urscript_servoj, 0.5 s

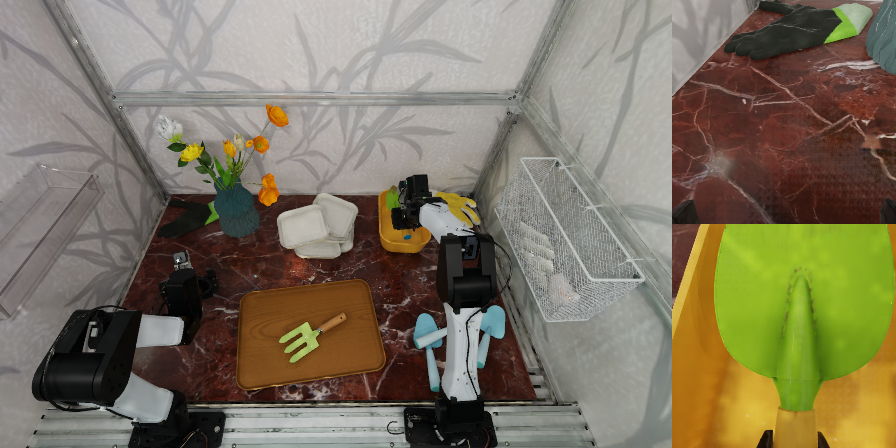R joints 6 129 103 -31 -3 -3, 566 -268 68, 55 8 -83, 13 -99 -1, 21. L joints -2 89 21 40 -22 -6, 364 358 67, 83 36 -44, 36 -93 -8, 92. Camera -123 -43 864, 65 -1 -76, -1 -100 0
servoj([0.1005, 2.2498, 1.8022, -0.5355, -0.0529, -0.0593]) # right
rq_move(198) # right
servoj([-0.0263, 1.5474, 0.3578, 0.6959, -0.3845, -0.1062]) # left
rq_move(0) # left

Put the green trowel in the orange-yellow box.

servoj([0.0832, 2.3121, 1.6890, -0.3670, -0.0818, -0.1097]) # right
rq_move(255) # right
